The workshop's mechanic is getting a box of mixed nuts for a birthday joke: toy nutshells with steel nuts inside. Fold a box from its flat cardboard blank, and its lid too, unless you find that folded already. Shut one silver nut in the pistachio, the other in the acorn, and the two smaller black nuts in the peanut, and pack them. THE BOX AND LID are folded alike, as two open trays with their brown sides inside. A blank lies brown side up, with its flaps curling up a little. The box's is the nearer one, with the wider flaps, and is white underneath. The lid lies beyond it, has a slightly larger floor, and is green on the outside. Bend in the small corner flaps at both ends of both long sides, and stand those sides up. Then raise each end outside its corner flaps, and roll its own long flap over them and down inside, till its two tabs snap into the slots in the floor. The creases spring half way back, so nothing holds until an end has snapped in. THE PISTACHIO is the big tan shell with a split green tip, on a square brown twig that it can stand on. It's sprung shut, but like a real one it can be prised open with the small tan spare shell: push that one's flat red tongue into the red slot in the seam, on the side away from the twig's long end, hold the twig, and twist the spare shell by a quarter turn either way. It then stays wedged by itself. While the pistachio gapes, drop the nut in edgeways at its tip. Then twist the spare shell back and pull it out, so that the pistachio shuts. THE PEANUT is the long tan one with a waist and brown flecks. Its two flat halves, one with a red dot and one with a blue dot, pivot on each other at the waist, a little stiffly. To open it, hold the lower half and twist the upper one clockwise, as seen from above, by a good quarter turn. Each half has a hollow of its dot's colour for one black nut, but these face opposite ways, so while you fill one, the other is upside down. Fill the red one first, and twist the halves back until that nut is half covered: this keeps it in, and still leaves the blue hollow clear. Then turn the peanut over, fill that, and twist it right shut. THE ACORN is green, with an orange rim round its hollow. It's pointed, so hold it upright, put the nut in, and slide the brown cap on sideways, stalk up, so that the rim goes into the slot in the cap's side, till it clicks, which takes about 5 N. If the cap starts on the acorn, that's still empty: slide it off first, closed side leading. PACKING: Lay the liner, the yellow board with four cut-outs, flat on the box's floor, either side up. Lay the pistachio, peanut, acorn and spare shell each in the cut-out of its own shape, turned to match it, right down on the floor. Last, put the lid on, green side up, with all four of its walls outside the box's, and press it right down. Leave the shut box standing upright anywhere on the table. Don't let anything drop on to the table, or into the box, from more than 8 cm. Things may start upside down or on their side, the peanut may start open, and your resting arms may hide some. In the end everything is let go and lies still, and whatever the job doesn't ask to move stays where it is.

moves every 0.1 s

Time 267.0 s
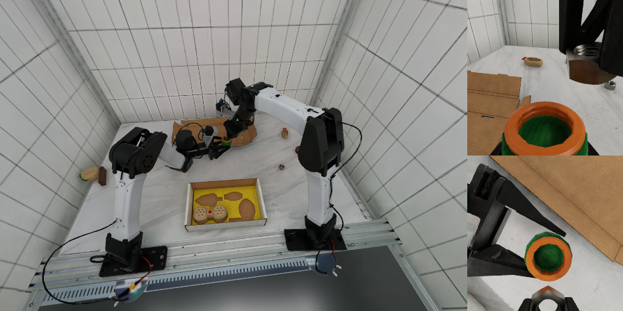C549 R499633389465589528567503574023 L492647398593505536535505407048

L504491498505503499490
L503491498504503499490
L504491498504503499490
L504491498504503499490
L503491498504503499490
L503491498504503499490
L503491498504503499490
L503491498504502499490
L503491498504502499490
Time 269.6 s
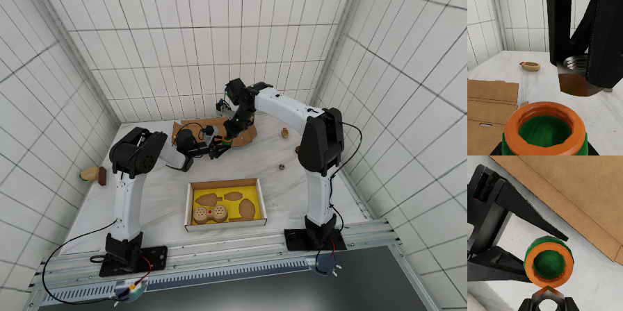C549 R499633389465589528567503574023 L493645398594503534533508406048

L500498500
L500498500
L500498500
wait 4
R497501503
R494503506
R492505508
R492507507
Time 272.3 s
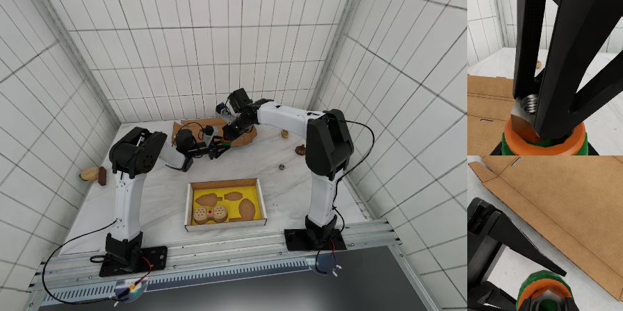C549 R493639394452578541567502574023 L493646398594504534534506406048

R502502494 L502495498503501499490
R502502494 L502495498503501499490
R502502494 L502496498503501499490
R502503494 L502496498
R503503494 L502496498
R503503494 L502496498
R503503494 L502496498
R503503493501500503500 L502496498
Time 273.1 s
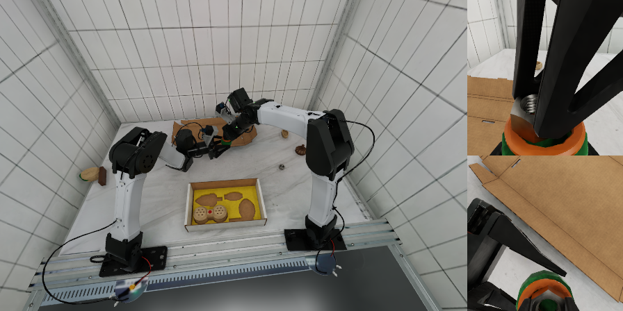C549 R493638394451577542567502574023 L493645398594504535534507406048

R503503492504500506500 L502497498
R503503492506500508500 L502497498
R504504493507500508500 L502498498
R503505494504500505500 L501500500
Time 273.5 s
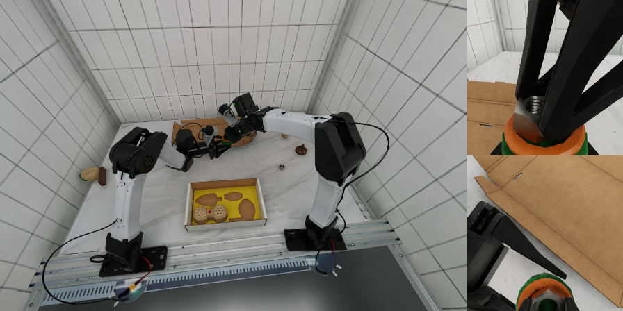C549 R494638393446569548567501574023 L493645398594503533533508406048

R502506494
R502508495495499497500
R502509496492499494500
R501510496490499492500
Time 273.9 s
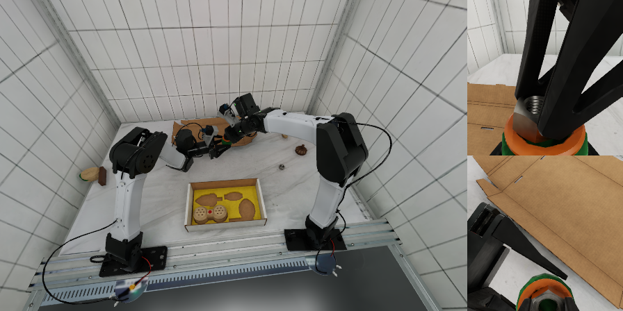C549 R494637393446569548567501574023 L493644398594502533533510406048

R500514496489499490500 L499502501
R502516495491499491500 L500504500
R505516494493500492500 L500504500
R506517493495500493500 L500504500
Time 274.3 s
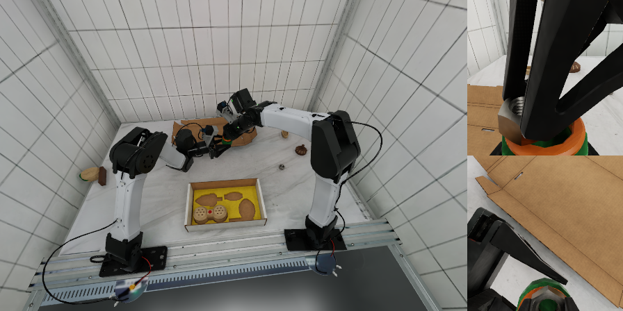C549 R493636394448573545567503574023 L493643398594501533533510406048

R506517493495500494500 L499504500
R505517494495500494500 L499504501
R505517494495500494500 L499504501
R505517494495500494500 L499504501
R505517494495500494500 L499504501
R505517494495500494500 L499504501
R505516494496500494500 L499503501
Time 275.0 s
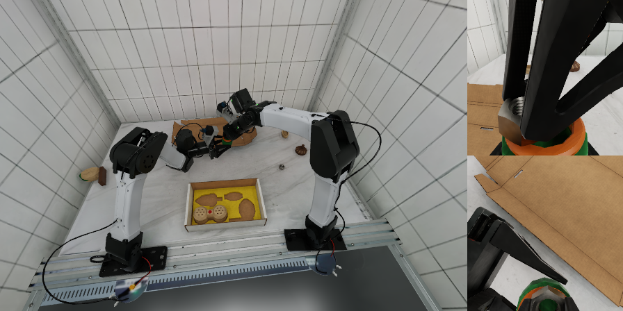C549 R493637394448573544567503574023 L493644398594502533533510406048

R505514494496500495500 L499502501
R505514494496500495500
R505514494496500495500
R505514494496500495500
R505513494496500495500
R505513494497500495500
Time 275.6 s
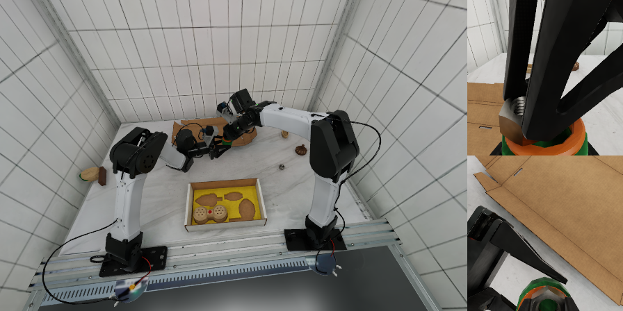C549 R493637394449574544567503574023 L494644398594502533533509406048

R504513494497500495500
R504513494497500495500
R504513494497500496500
R504513494497500496500
R504512494497500496500
R504513494497500496500
R504513494497500496500
R504513494497500496500
R504509494496500494500
R504506493496500493500
R504502493495500492500
R504499493496500492500
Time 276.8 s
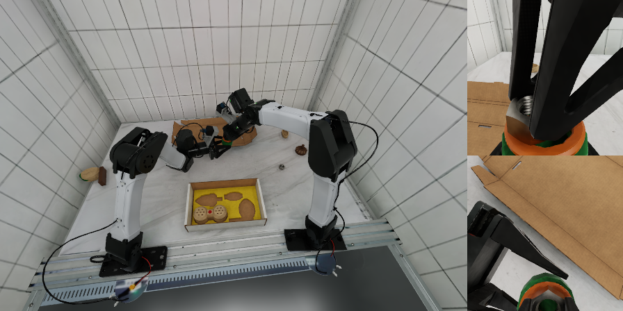C549 R494637393452577542568502574023 L494645397594503533533509406048

R504498494495500491500
R505497495494500490500
R506497495493500488500
R507498494491500487500
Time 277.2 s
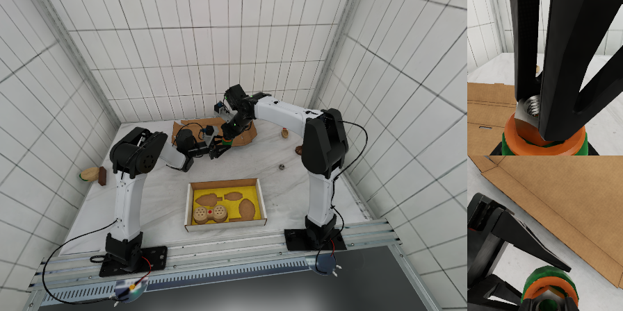C549 R494636392459584536568501573023 L494644398594502533533509406048

R507499494493500490500
R507500495496499493500
R507500495498499495500
R504498498
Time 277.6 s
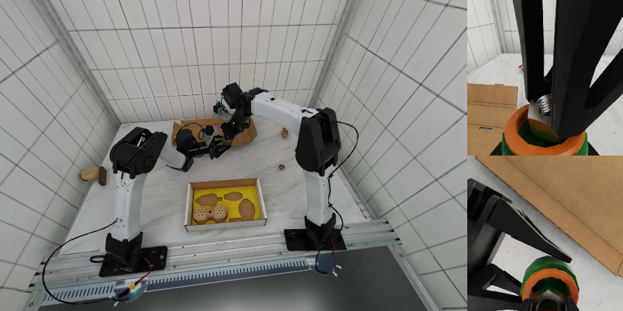C549 R495637391464588532568501573023 L494644398594502533532509406048

R502497499
R501498500
R501498500
R501498500
R501498501
R501497500
R501498500
R501498500
R501498500
R501498501
R501498501
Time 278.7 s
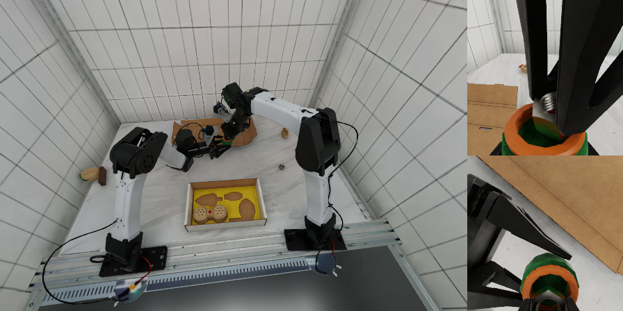C549 R496637390465588531568501573023 L494644398594502533532509406048

R500499501
R500500501
R500501501
R500503502
R499504502
R499505503
R498505503502500500500
R497505504503500501500
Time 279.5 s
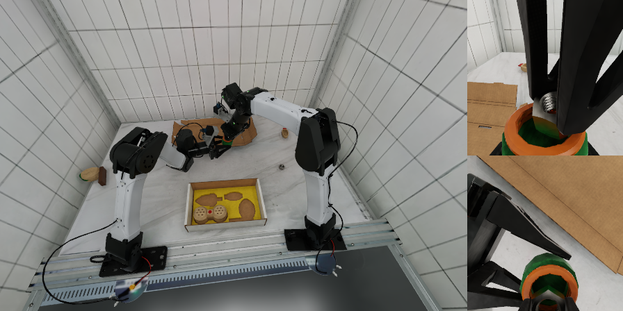C549 R496637391465588532568500573023 L494645398594503533532508406048

R496505505504500503500
R496504504505500504500 L500498500
R497502503507500506500 L500495500
R499498501508500509500 L500493501503500499490
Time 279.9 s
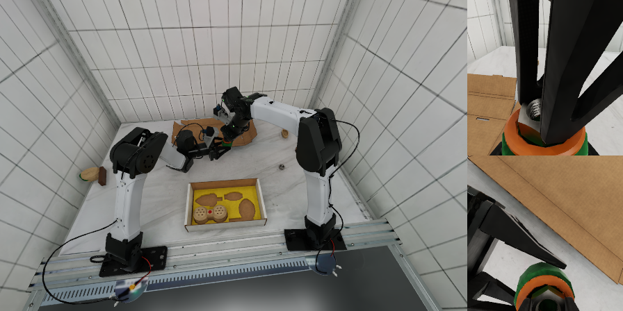C549 R495640392463586536568499573023 L493647397594505533533506406048

R500495499507500507500 L501491501504501499490
R499495499504500505500 L501491501504501498490
R499495499502499503500 L501491501504501498490
R500496499 L501491501504501498490
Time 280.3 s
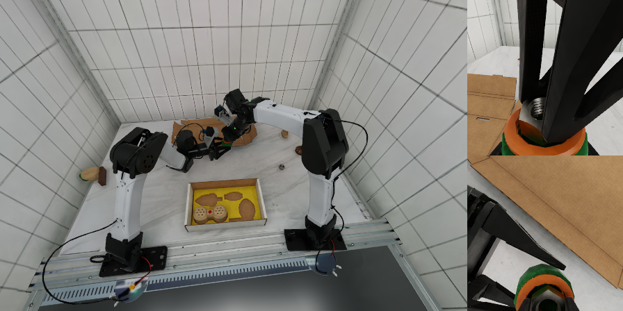C549 R495640392460583539568498573023 L493647397594505533533506406048

R500496499 L501491501504501498490
R500496499 L502491501504501498490
R501496499 L502491501504501498490
R501496498 L502491500503501499490
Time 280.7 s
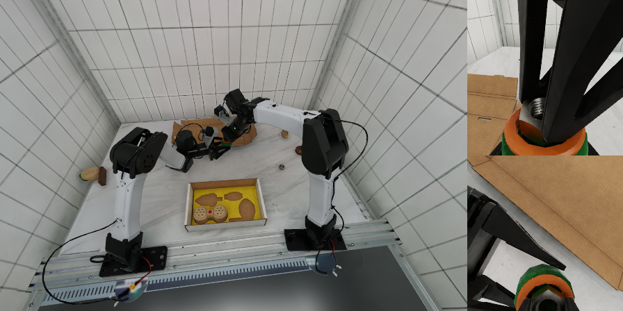C549 R494640392459583539568498573023 L493647398594505534533506406048

R501496498 L502491500503501499490
R501496498 L502491500503501499490
R501496498 L502491500503501499490
R501496498 L502491500503501499490
R501496498 L502491500503501499490
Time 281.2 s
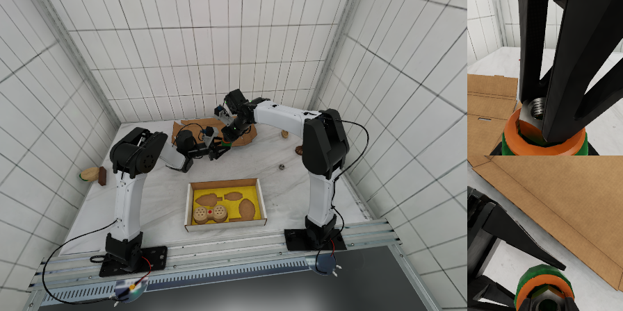C549 R494640392459582540568498573023 L493647398594505534533507406048

R501496498 L502492500503501499490
R501497498 L502493501
R500498499 L501494501
L501495501
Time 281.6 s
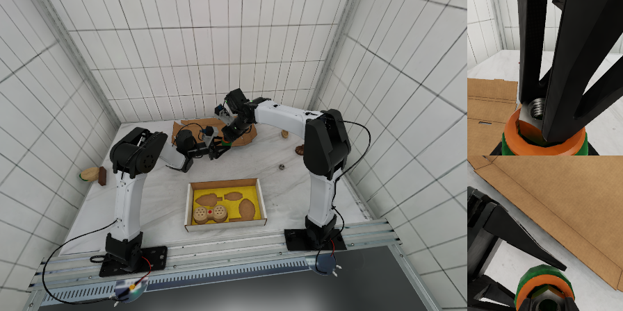C549 R494639392458582540568498573023 L493646398594503533533508406048

L501496501
L501496501
L501496501
L501496501
L501496501
L501496501
L501496501
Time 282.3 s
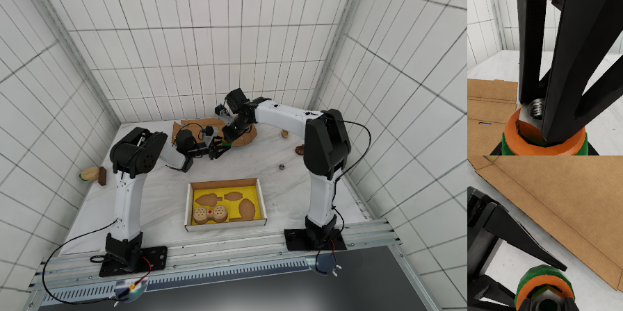C549 R495639392458581540568499574023 L493645398594503533533508406048

L501497501
L501497500
L500498500
L500498500
L500498500
L500498500
L500498500
L500498500
L500498500
L500498500
hold
R500501499499500500514 L500498501
R500501500499500500509 L500498501
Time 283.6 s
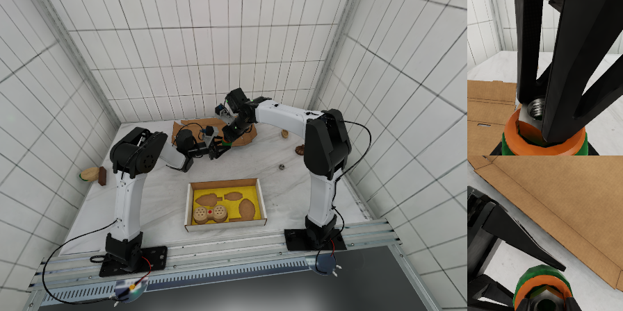C549 R495639393459582540568498573030 L493645397595503532532508406048

R499501499499500500506 L500498501
R496501498 L500498501
R496502498 L499498501
R496502498 L499499502
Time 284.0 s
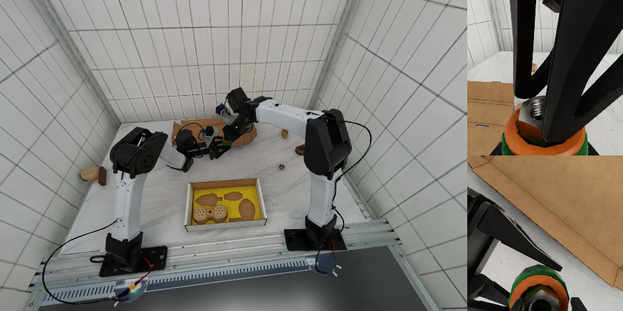C549 R496639393459582540568498573033 L494645397595503532531508405048

R496502498 L499499502
R496502498 L499499502
R496502498 L499499502
R496501498 L499499502
R500490495 L499499502
R504479492 L499499502
R513471490500503501500
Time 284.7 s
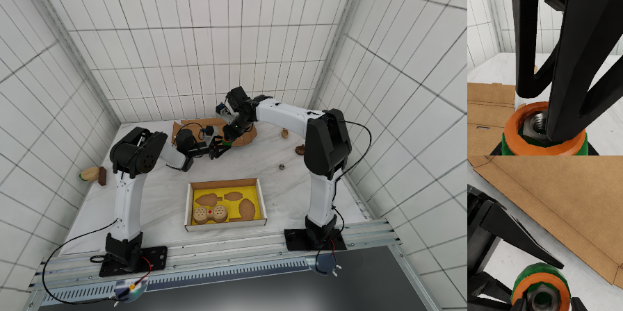C549 R496638392459583539568499573033 L494644397595502532531509406048

R520465490500506501500
R539469498503519501500 L499504499
R554473508505531502500 L499509497497500501490
R567483515507541502500 L499512497496500501490
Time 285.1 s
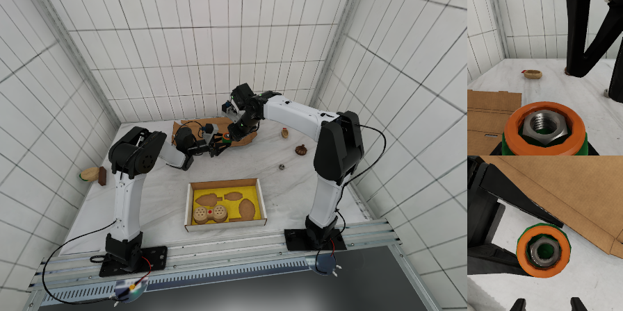C549 R504633386465585540576502564032 L494641398594500533533512406048

R576492520507547501500 L499513497495500501490
R576497523508549500500 L500513496495501501490
R574497525510550501500 L500514496495501501490
R573496526512550501500 L500514496495501501490
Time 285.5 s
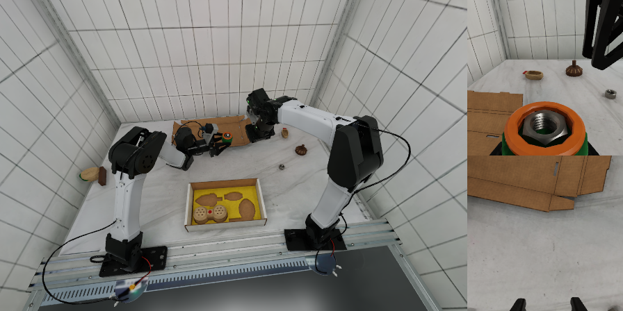C549 R524638387487587548596499527032 L493641399594500534533513407048

R575495525513550500500 L500515496495501502490
R575495524513550500500 L500515496494501502490
R576496523513550499500 L500515496494501502490
R575497521513549499500 L500515496494501502490
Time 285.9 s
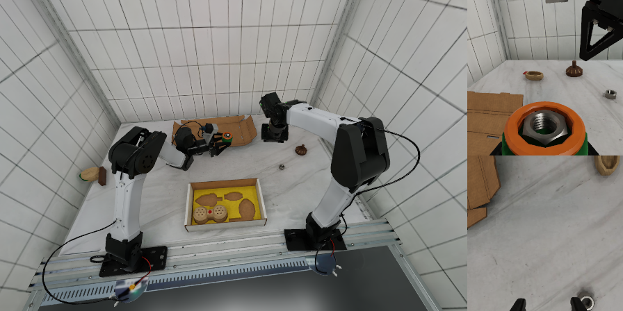C549 R542642391511586550598497483032 L493641399594500534533513407048

R574500519512547498500 L500515496494501502490
R570504517511544497500 L500515496494501502490
R566510515509542496500 L500515496494501502490
R558513513507537495500 L500514496495501501490
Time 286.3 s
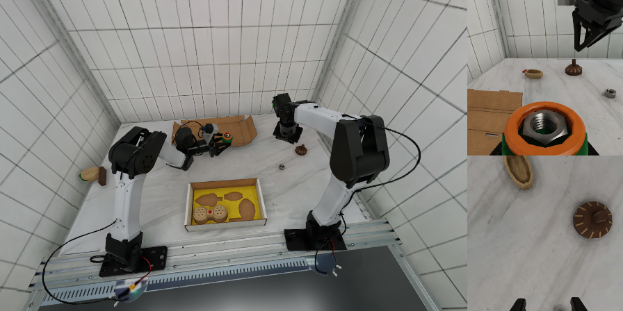C549 R559645394530585544584498446032 L493642399594501534533512406048

R553513512507533495500 L500512496496501501490
R545510511508528495500 L500510496497501501490
R540508511508524495500 L500509497497501501490
R534505511508519495500 L500509497497501501490
